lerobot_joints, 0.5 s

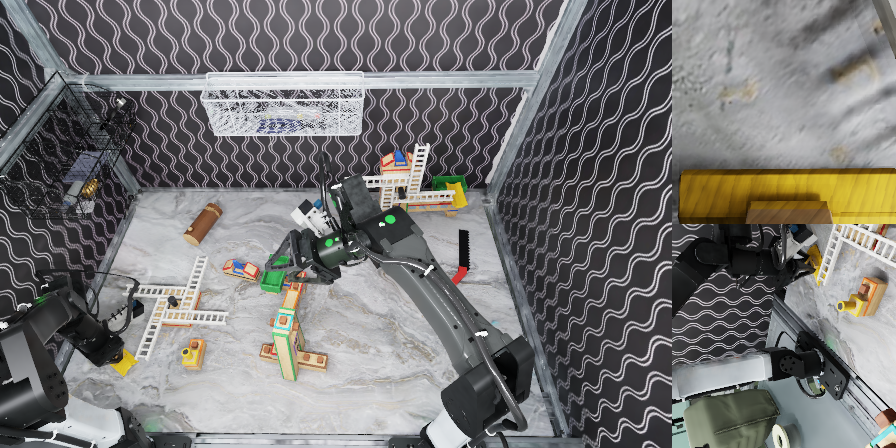R joints 31 92 97 -59 -54 34, 253 -4 325, -12 87 -48, 18 -45 -87, 69. L joints 38 89 47 -48 0 65, 203 429 30, -1 0 -100, -55 -84 0, 31. Camera -101 -108 914, 62 1 -79, 1 -100 -1
{"right_j1.pos": 30.6, "right_j2.pos": 91.7, "right_j3.pos": 96.7, "right_j4.pos": -59.1, "right_j5.pos": -53.8, "right_j6.pos": 33.7, "right_grip.pos": 73, "left_j1.pos": 37.8, "left_j2.pos": 88.8, "left_j3.pos": 47.1, "left_j4.pos": -48.5, "left_j5.pos": 0.5, "left_j6.pos": 65.3, "left_grip.pos": 33}

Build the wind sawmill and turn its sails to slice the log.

{"right_j1.pos": 29.5, "right_j2.pos": 87.2, "right_j3.pos": 92.1, "right_j4.pos": -46.8, "right_j5.pos": -65.9, "right_j6.pos": 30.7, "right_grip.pos": 74, "left_j1.pos": 37.7, "left_j2.pos": 87.9, "left_j3.pos": 48.3, "left_j4.pos": -50.4, "left_j5.pos": 0.5, "left_j6.pos": 65.3, "left_grip.pos": 0}
